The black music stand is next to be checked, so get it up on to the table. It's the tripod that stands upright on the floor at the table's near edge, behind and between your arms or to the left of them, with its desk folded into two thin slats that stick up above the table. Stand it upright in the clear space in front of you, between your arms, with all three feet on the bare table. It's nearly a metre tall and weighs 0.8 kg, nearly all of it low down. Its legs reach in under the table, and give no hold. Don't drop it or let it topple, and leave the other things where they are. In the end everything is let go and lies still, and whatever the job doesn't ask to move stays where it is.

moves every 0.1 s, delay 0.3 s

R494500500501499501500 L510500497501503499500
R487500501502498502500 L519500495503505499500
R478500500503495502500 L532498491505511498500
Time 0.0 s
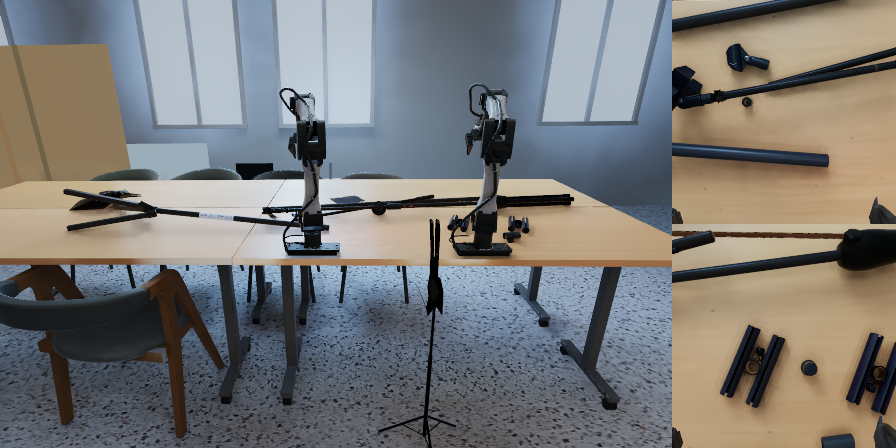C519 R649569644504588548600499494092 L472570655501589546600502493092

R472499499504493501500 L538493488509514498500
R474497497505493501500 L535492488509512498500
R474496496505492501500 L536494487508513497500
R473497496505492501500 L538496487507514496500
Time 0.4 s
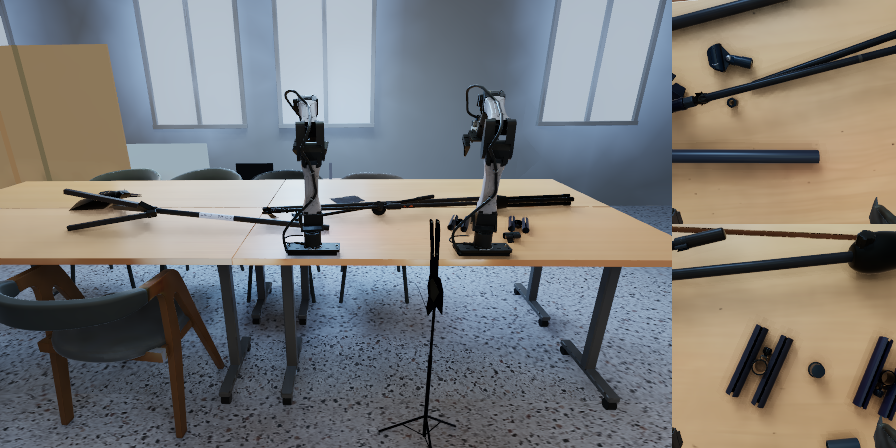C519 R643571645500587549600500501092 L481572653507588547598502481092

R475498496504493501500 L533497488506512496500
R475498495504493502500 L534496487506513496500
R474498494505492502500 L537495485507515495500
R478498494505493501500 L532496487506513495500
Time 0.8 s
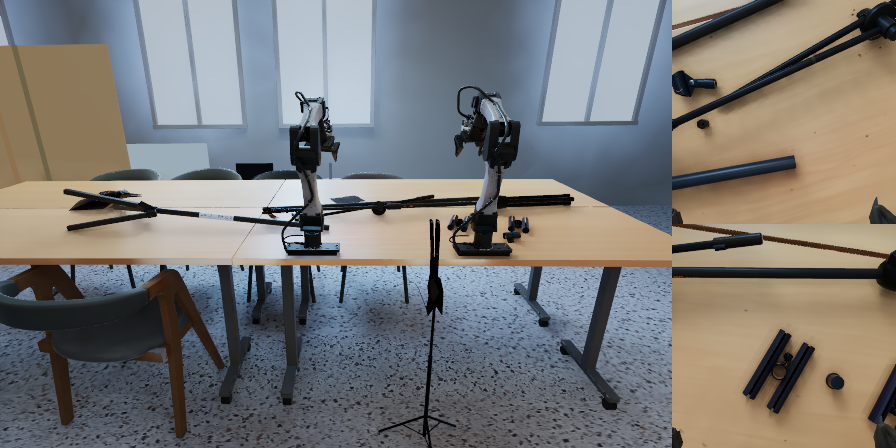C519 R634570645494585552599500512092 L493571648517584551593503464092

R477498492504492502500 L532496485506513495500
R475498492504491502500 L536496484506514494500
R477499493504492502500 L532496485505512495500
R477498491504492502500 L531496483504512495500
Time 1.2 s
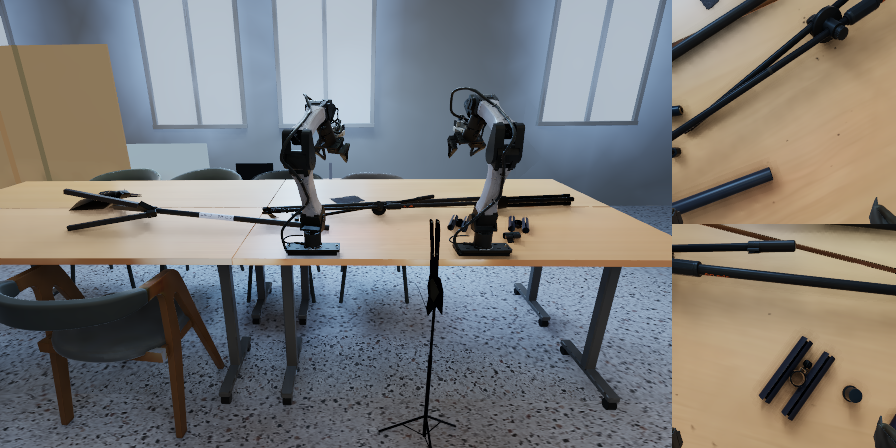C519 R627570643488583554598500521092 L504571644529580552586503449092

R476498490504492502500 L533497481505513494500
R478498490504493502500 L529497483504512495500
R480499490504493503500 L528497481504511495500
R479499489504493503500 L531497480504512494500
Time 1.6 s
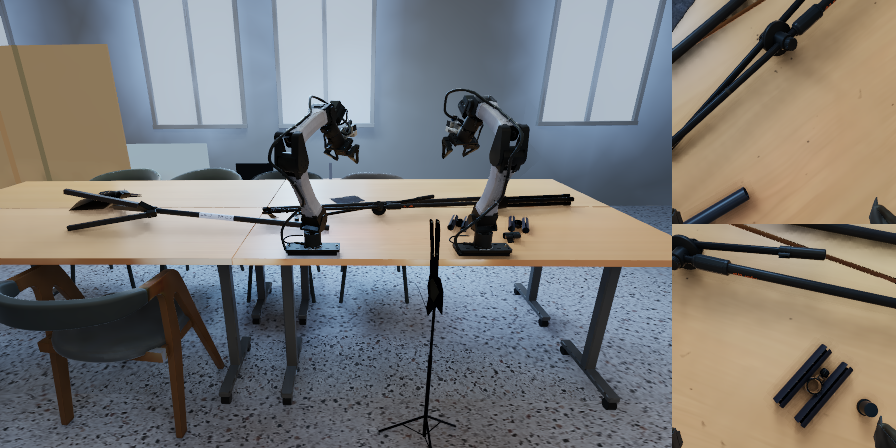C519 R619571641481581555594499533092 L516571638542576549575502433092

R480499489503493503500 L528497480504511494500
R481499488503493502500 L527497478504511494500
R481499488504492502500 L528497476504511494500
R481499488504492503500 L527498476503511495500
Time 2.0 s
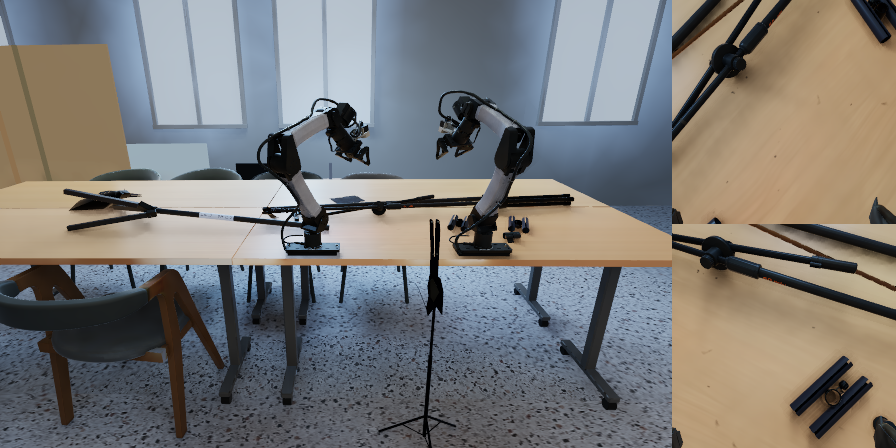C519 R611571638474579556591500542092 L527571630554572543562501421092

R482499488503493503500 L525499475503510495500
R482499487503493503500 L525498474503511495500
R482499487503492503500 L525498472503511494500
R483499486503492503500 L523498471502511494500
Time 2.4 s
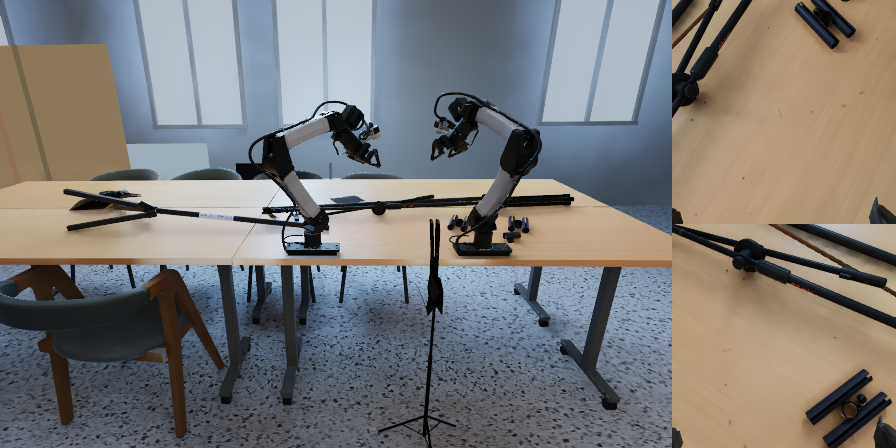C519 R605571635467577555586500552092 L538572621565567535547501412092

R483499486503493503500 L521499469502510495500
R483499485503493503500 L521498468502510494500
R489499490502496502500 L514497479501506495500
R491500491502496502500 L511498478501505496500
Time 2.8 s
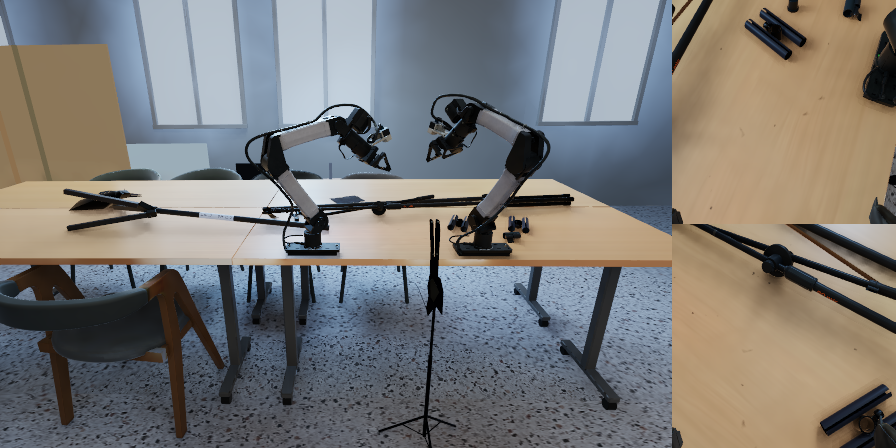C519 R599571631460575553580500560092 L546572611573564526533501405092

R490500490502495503500 L513498473501507495500
R488500487503494503500 L516499466501510494500
R490499489502495503500 L511499477500506496500
R490499488502495503500 L509499476500506496500
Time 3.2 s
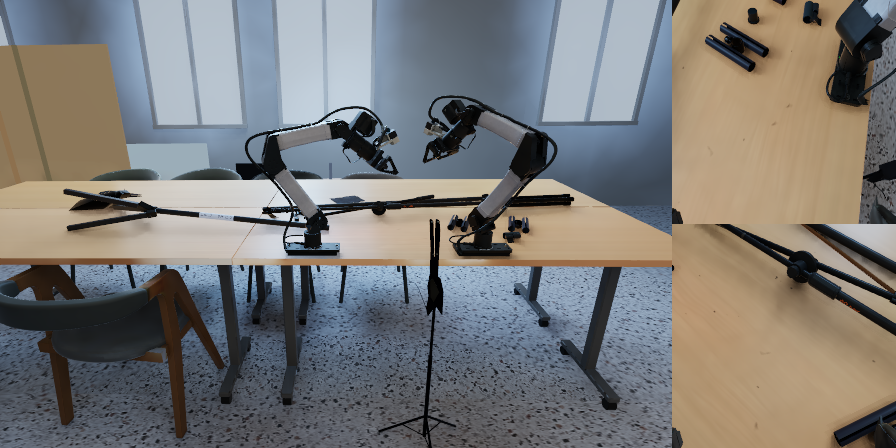C519 R594572627454573551574500567092 L553573599579560515518501402092

R489500488502495503500 L510499471500507496500
R488500485502493503500 L511501464500509496500
R492499490502496502500 L508501475500505497500
R492499490502496502500 L506502475500505497500
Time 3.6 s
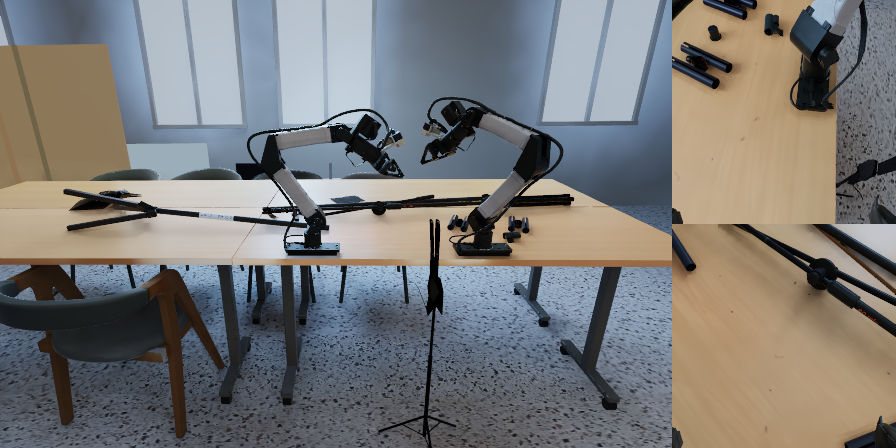C519 R590572623448570548568500573092 L557573588583556505505501400092

R491500488502495503500 L505501470500506496500
R490501485502494503500 L505502463499509496500
R493500489502496503500 L504502474499505497500
R493499490501497503500 L502502477499504498500
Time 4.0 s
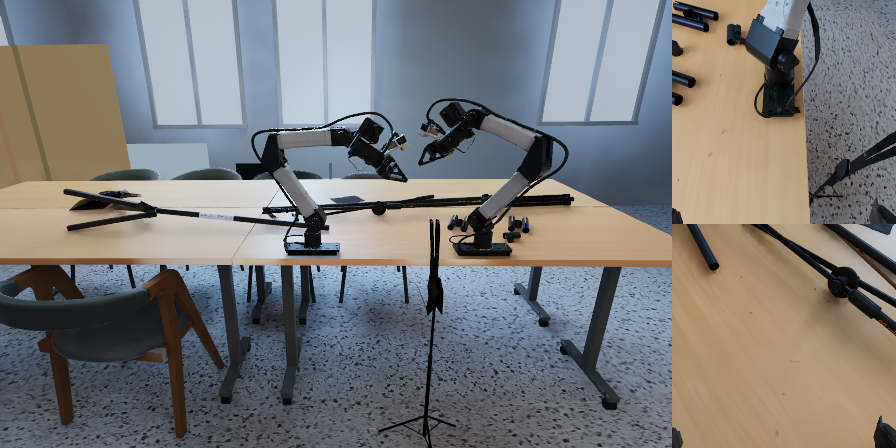C519 R586572619443569545562500579092 L559574576584553495493501400092

R494500491501497502500 L501501477499504497500
R494500491501497502500 L500500477499505497500
R495500493501497502500 L500501481500504498500
R496499494501498502500 L500500485500502498500
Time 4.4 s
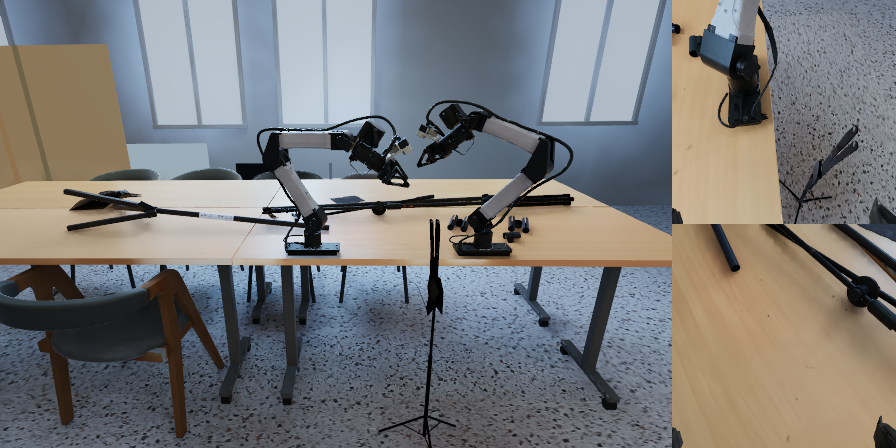C519 R583572615438567541556501583092 L559576565585551485482501402092

R498499496 L501499490
R498499496501499502500 L501499493499500498500
R498499497 L501499494
R498500496501499502500 L500499494499500499500
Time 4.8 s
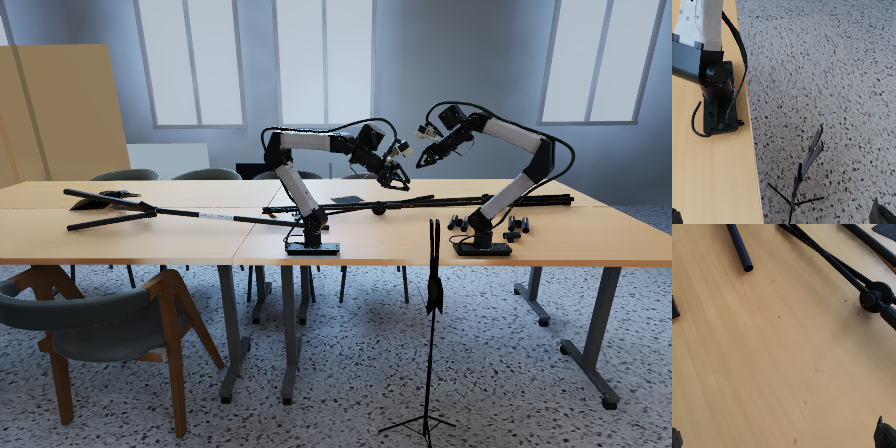C519 R581572612436566539552500585092 L558577558584550480476502403092

R498500497 L500498493499500499500
R499500497 L501498493499500498500
R499499497501500502500 L501498493499500498500
L501498496
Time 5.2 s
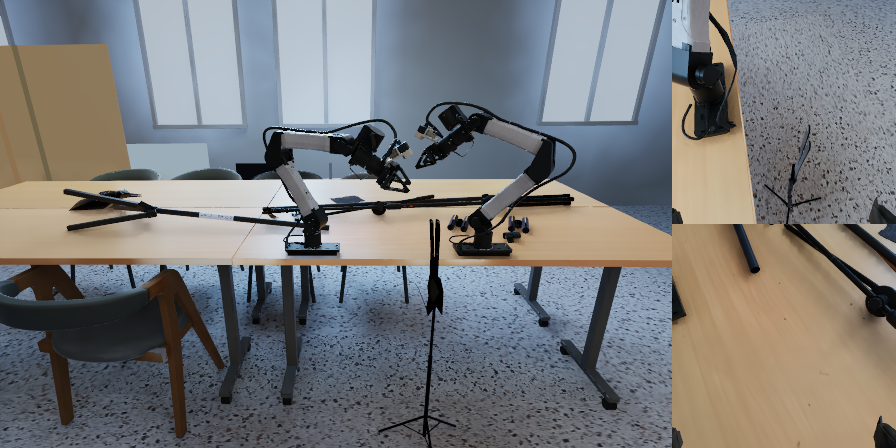C519 R581573611434565538550500586092 L558577556584550478474501404092

hold
L502498501
L502497502
L502497501
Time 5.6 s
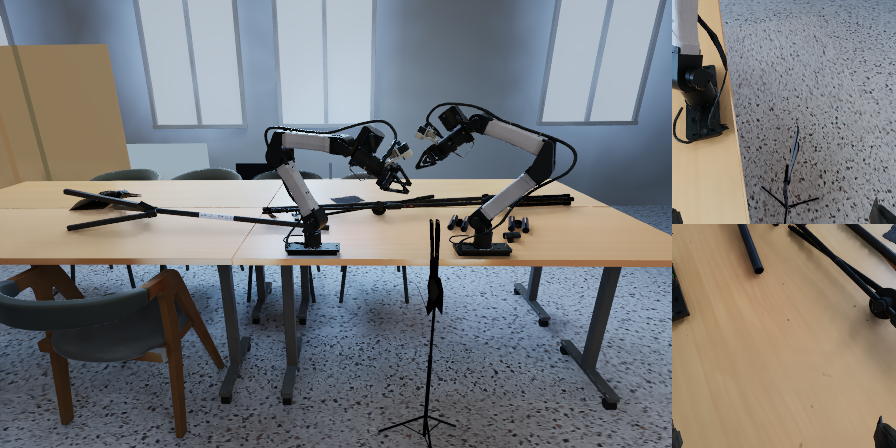C519 R580573610434565538550500587092 L558577554583550476472502404092

L501498501
hold
hold
hold
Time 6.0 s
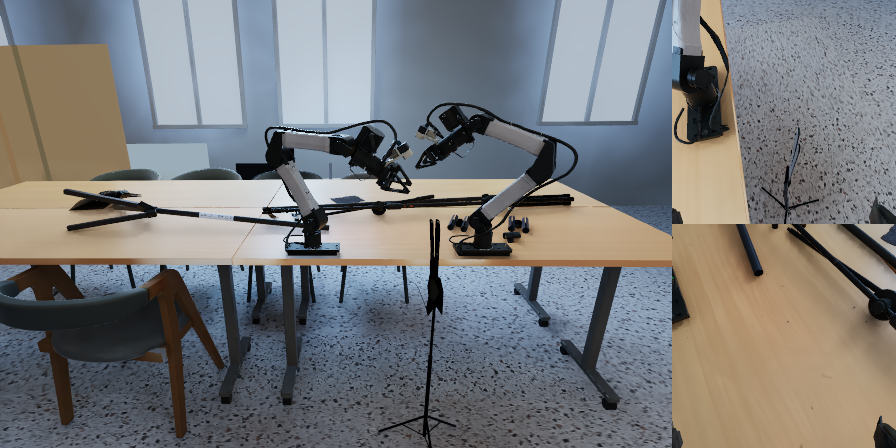C519 R580572610433564538550500586092 L558577554584549477473501404092

hold
hold
L509508495499501498500
L518516490499502496500
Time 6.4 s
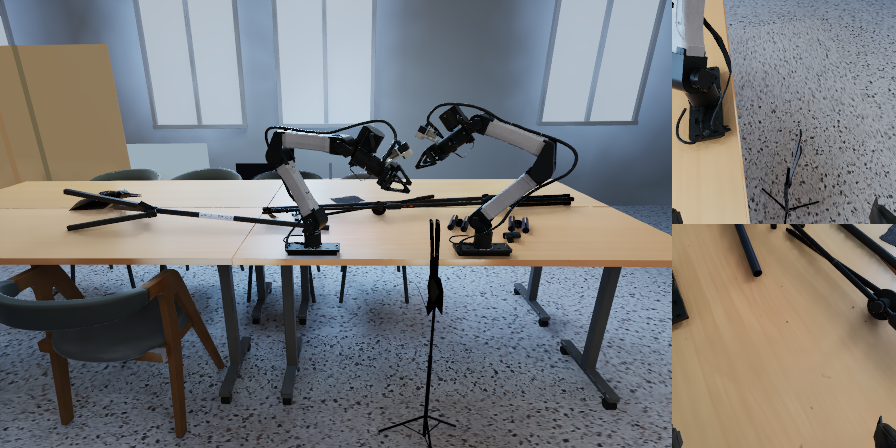C519 R580572611433564539551500586092 L558577554584549478474501403092

L523528488499503497500
L524536487500504498500
L523535486501504497500
L522536488501505498500
L521538489501505499500
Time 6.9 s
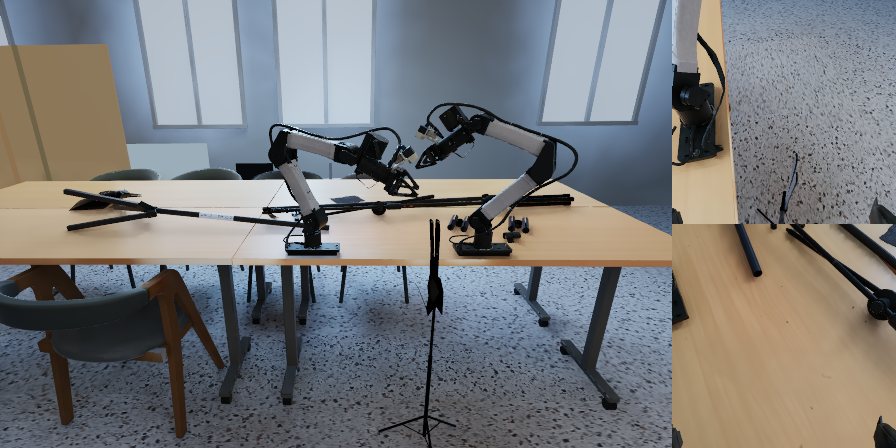C519 R580572611433564539551500586092 L566582550588540476474499404092

L520539489502505499500
L517539492502504500500
L514537495502503501500
L511532497502503501500
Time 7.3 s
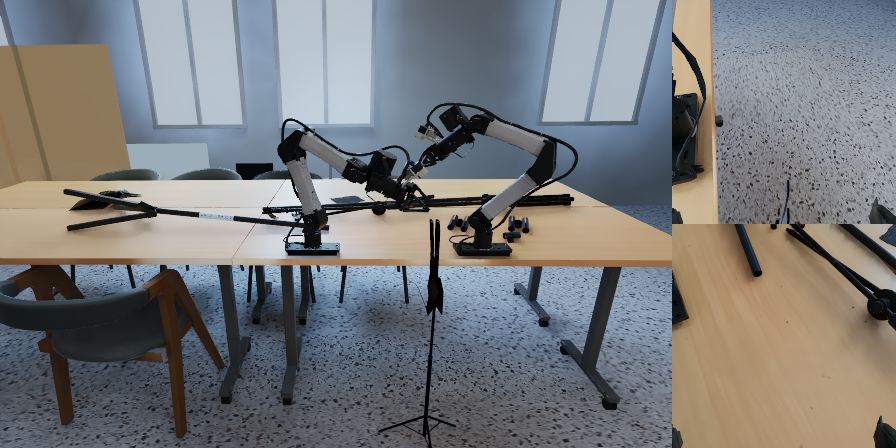C519 R580572611433564539551500586092 L574593545590535473471499404092

L509527498502502501500
L507522499
L506518500
L505515501
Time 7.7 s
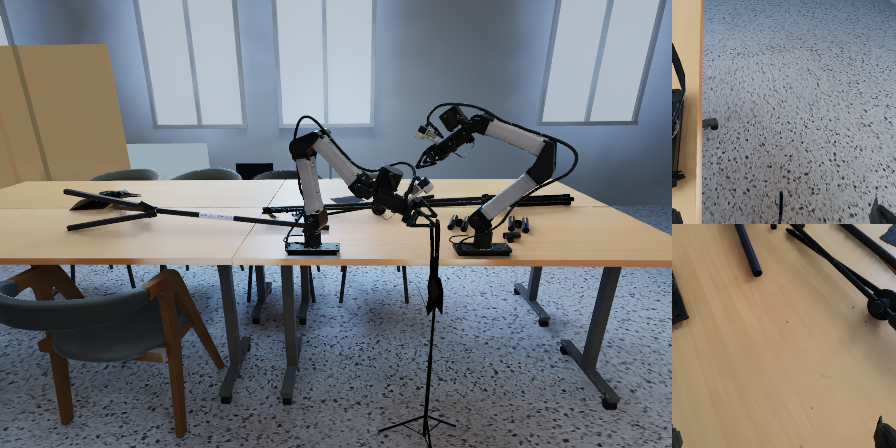C519 R580572611433564539551500586092 L579603543590534472470499405092

L504513501
L504513502
L504512502
L504513502
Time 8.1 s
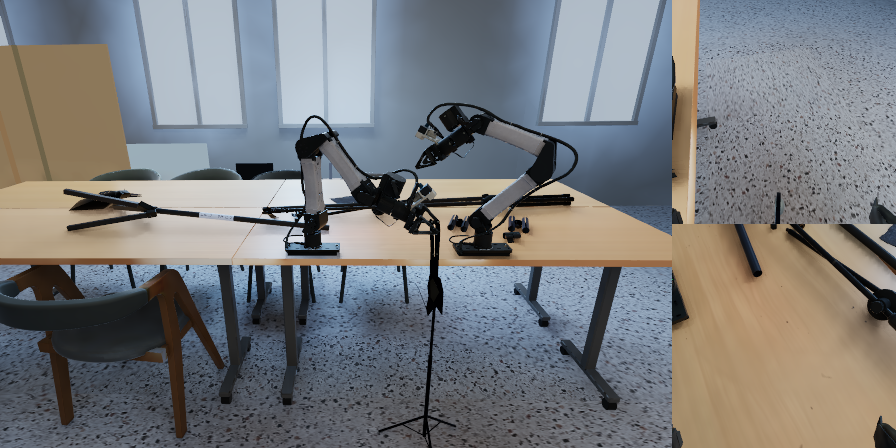C519 R580572611433564539551500586092 L580607542590534472470499405092

L503512501
L502509502
L501506502
L501504502
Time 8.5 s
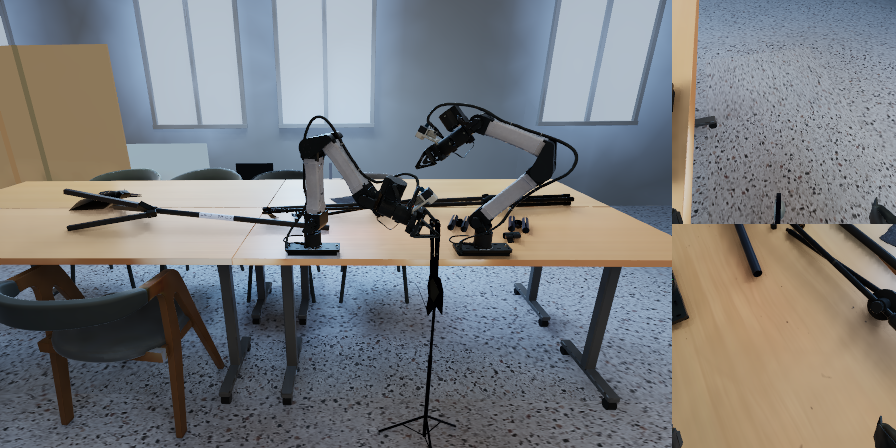C519 R580572611433564539551500586092 L581610542590534472470499405092

L501504502
L501504502
L501504502
L501503502
L500502501
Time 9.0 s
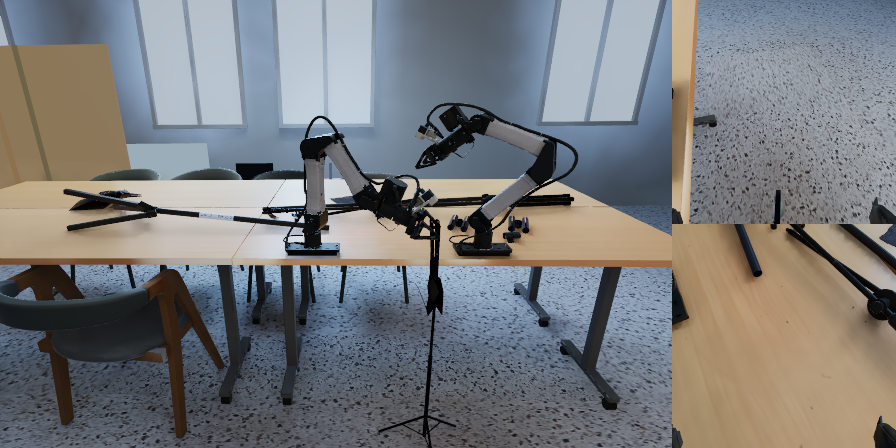C519 R580572611433564539551500586092 L581611542589535472470500405092

hold
hold
hold
hold
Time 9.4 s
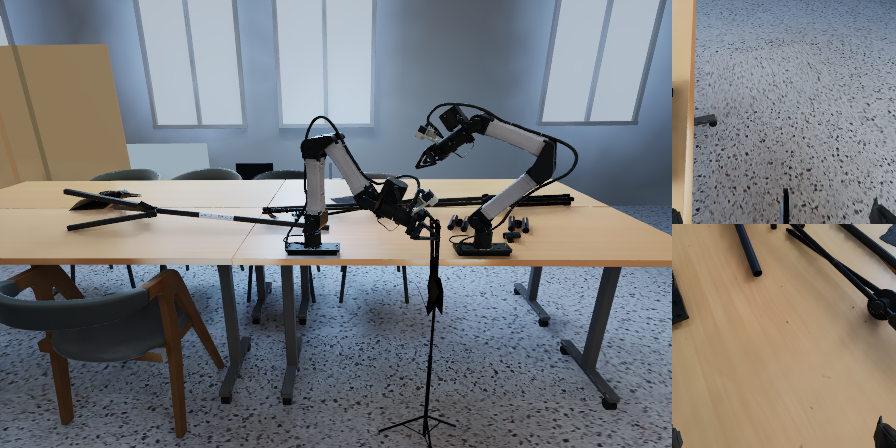C519 R580572611433564539551500586092 L581611542589535471469501405092

L501500500500500499460
L500500500500500499460
L500501500500500500460
L500500500500500500460
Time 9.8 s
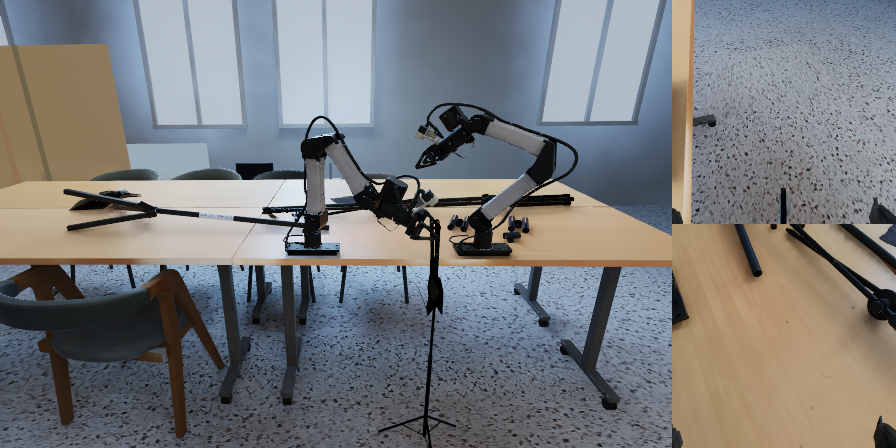C519 R580572611433564539551500586092 L581611542589535471468501405072

L501499500500500500460
L501499500500500500478
hold
hold
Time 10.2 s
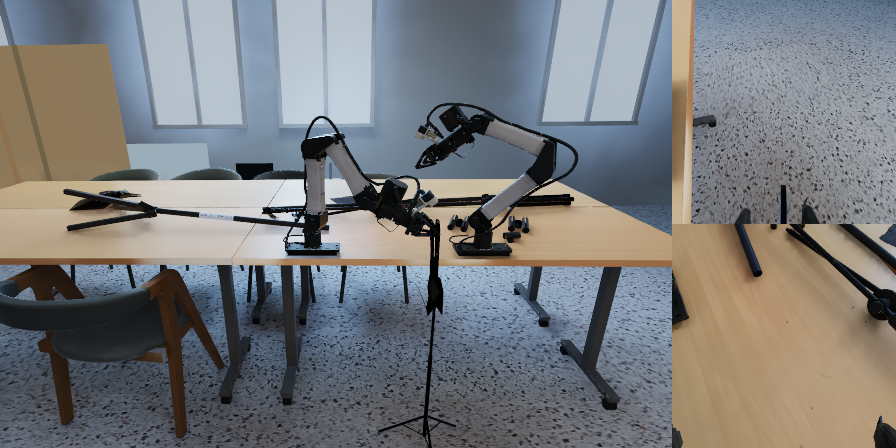C519 R580572611433564539551500586092 L581612542589535470468501405003

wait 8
L501496500
L501493500
L501476500
L500459500
L501459499497500497498
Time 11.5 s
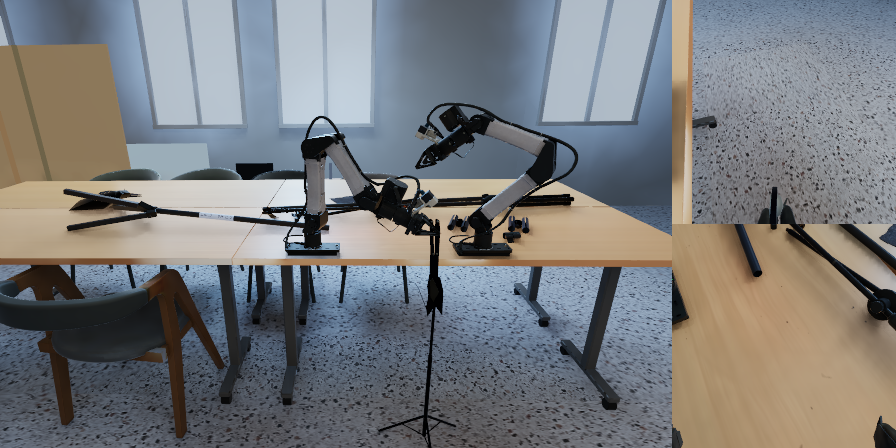C519 R580572611433564539551500586092 L581612542589536470467502405003

L504460496496500492498
L507460495495501490498
L507460495495500490498
L507460495495501490498
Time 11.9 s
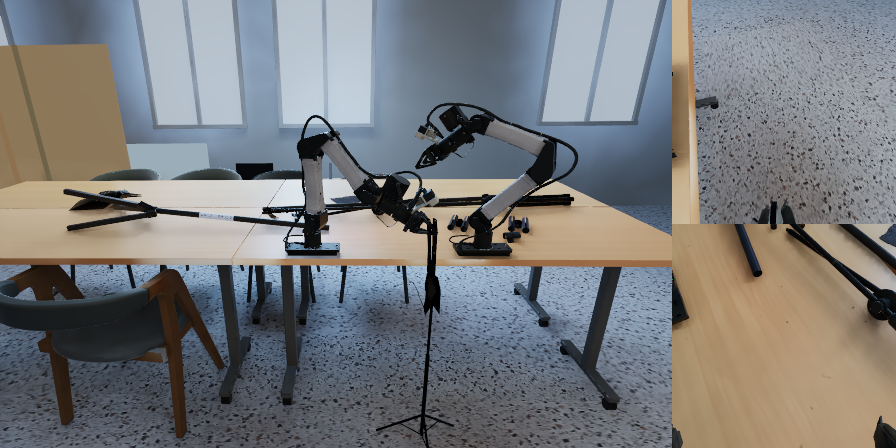C519 R580572611433564539551500586092 L580612543585544472468502405003

L507460495495500490498
L507461495496500490498
L507463495496501490498
L507465494496501490498
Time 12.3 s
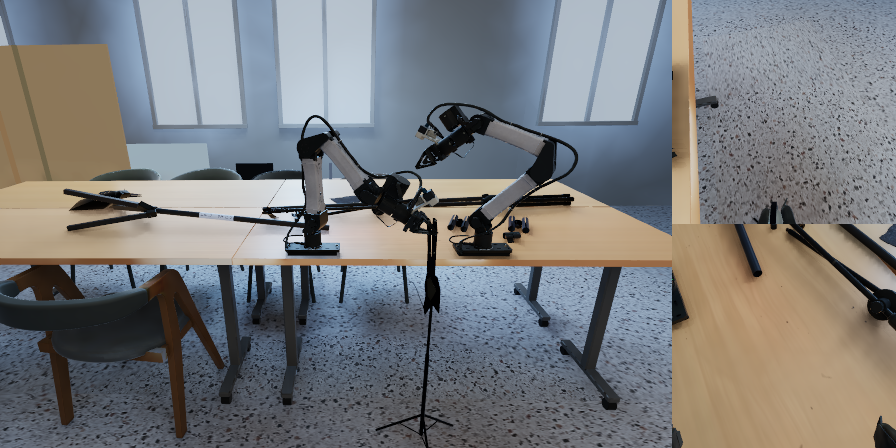C519 R580572611433564539551500586092 L579612544585545473468502405003

L507468494497501491498
L506475496498501492498
L503484497499501494498
L501495498
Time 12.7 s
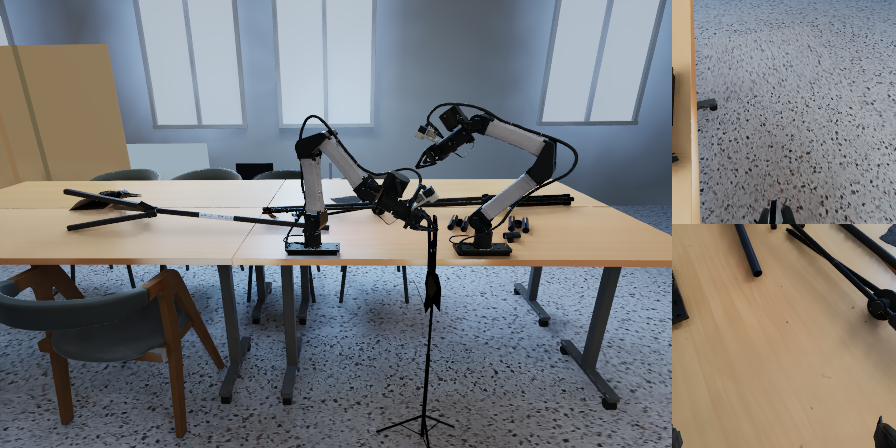C519 R580572611433564539551500586092 L580607543587541472469500405003

L499503499
L498509500503501502498
L497512501503501503498
R494500493500496501500 L493506496503503503498
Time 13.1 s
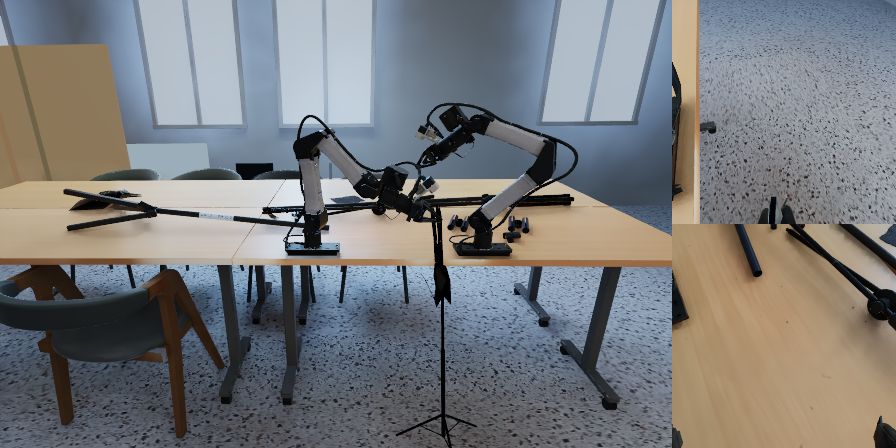C519 R580572611433564539551500586092 L582600542590533470469499405003

R489501486501492502500 L489499491502505502498
R483503475502487503500 L484487484501508501498
R481506468502484504500 L480476478499511499498
R485505473501487504500 L484472479497510498498
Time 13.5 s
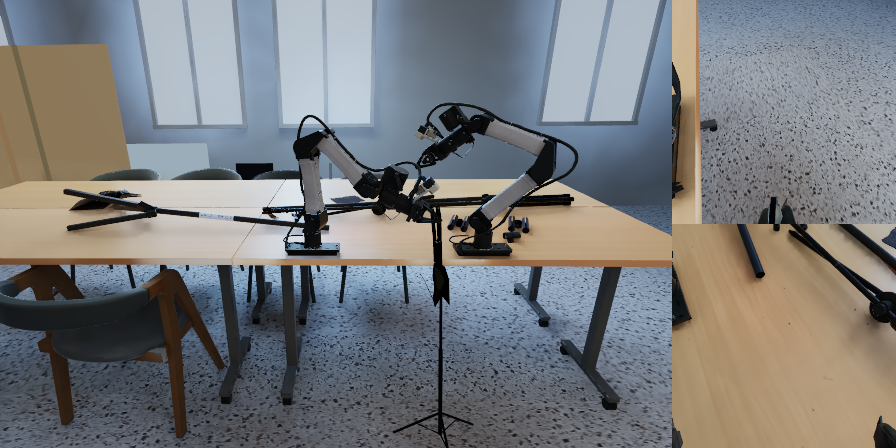C519 R578572609431562536547500588092 L581602542588537470467501405003

R488506476500489503500 L484464476496512497498
R487506474500489503500 L482457473495514496498
R485507471500487504500 L478452470495516495498
R491506481500492502500 L485462477495512495498
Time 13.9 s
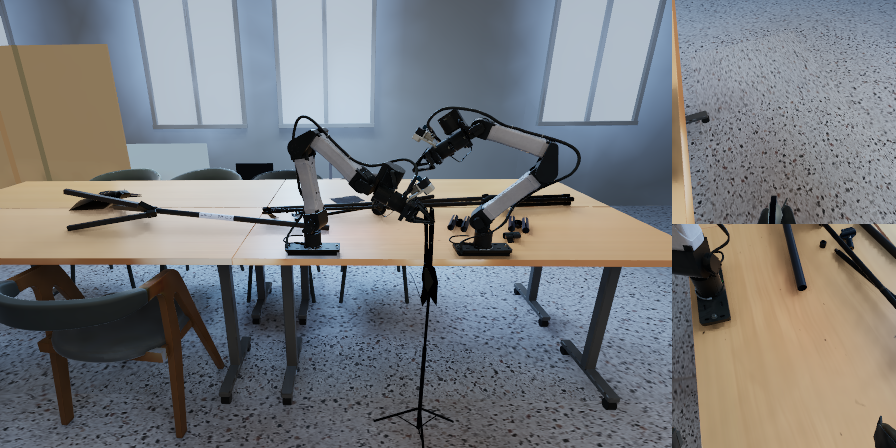C519 R572573599422557525530500595092 L574600538583542464459503409003

R492507482500493502500 L485465477496512496498
R489507477500491503500 L481467477497513498498
R487509472500489504500 L475467476499515499498
R492508481499493502500 L480478481499512500498
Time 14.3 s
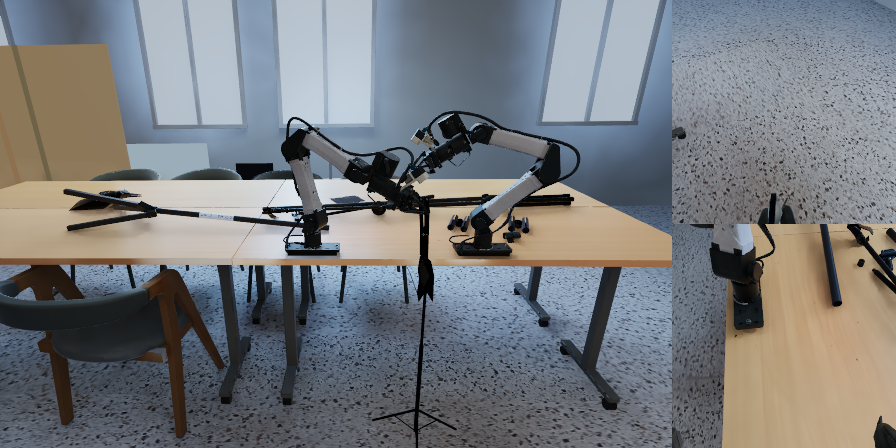C519 R567574591416553514517500599092 L568588531579537451447501415003

R492509481499493502500 L479479480500513500498
R490509476499492504500 L477476479500514500498
R488512469499489504500 L472468477499516499498
R492512479499493502500 L479473481498513499498
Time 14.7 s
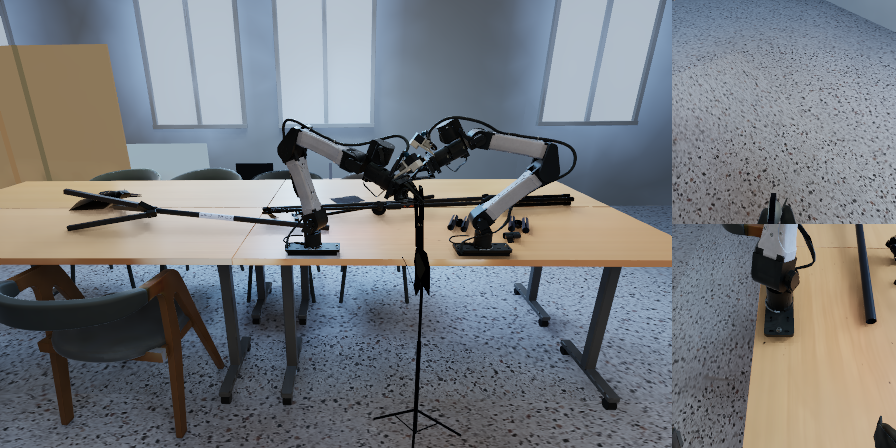C519 R563576582413549503504500600092 L562580526573537442438500422003

R492512479499493502500 L478469481497514498498
R489513473499492504500 L475465480497515498498
R488517466499490504500 L470459477497518498498
R492515477499494501500 L476468481497514498498
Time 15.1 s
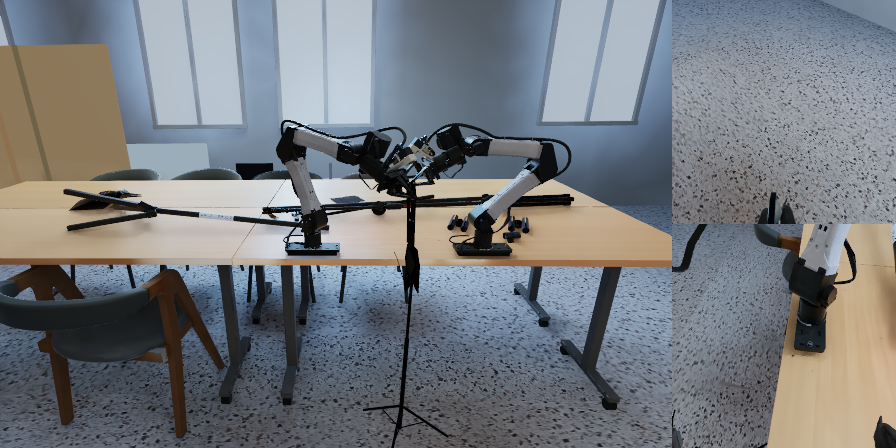C519 R559578573410543492491500600092 L555574521565539435429501430003

R491519478499494500500 L475470482497515499498
R488519474498493502500 L472471482497516500498
R487523467498491503500 L468468481498518500498
R491522477499494500500 L474478484498515501498
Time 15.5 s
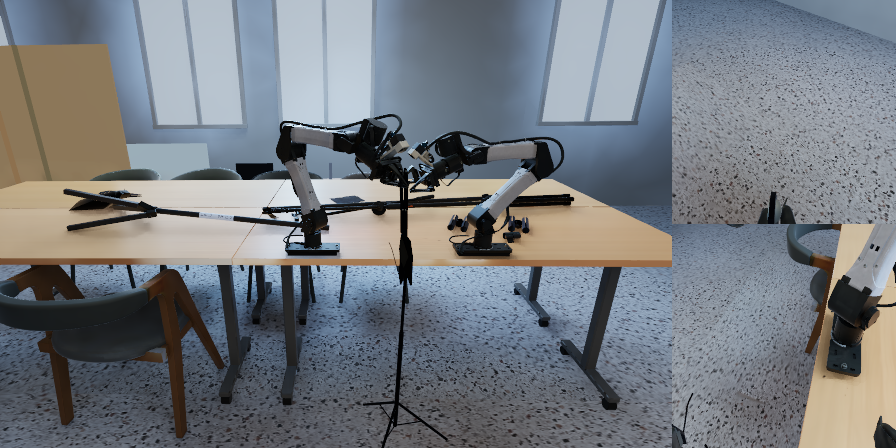C519 R555581562409536480479500598092 L547564516556537426420501440003

R491523477499495499500 L473477483498516501498
R489522473499495502500 L471475482499517502498
R487525468498493502500 L467469481499519502498
R491526479499496499500 L476479482499516502498
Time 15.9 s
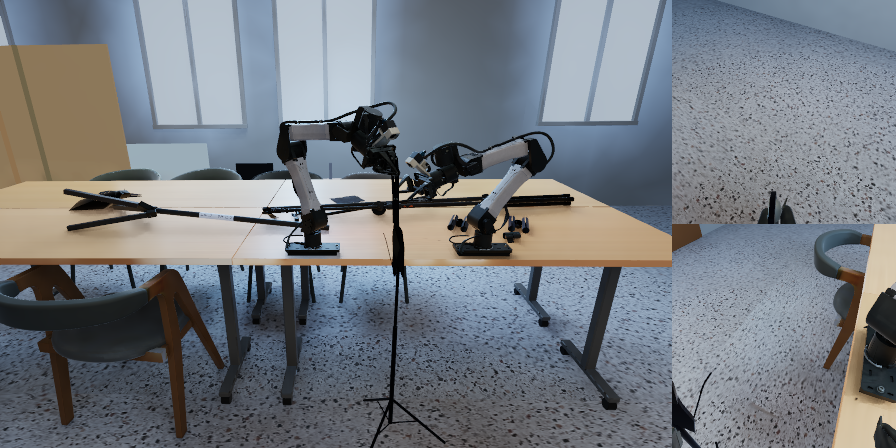C519 R551586552410531470468500595092 L539555513547536419413501450003

R491527480499497499500 L478482480499517502498
R489524475498496501500 L475483479500518503498
R487530470499495501500 L471479479501520503498
R491529480500497498500 L478487482501516503498
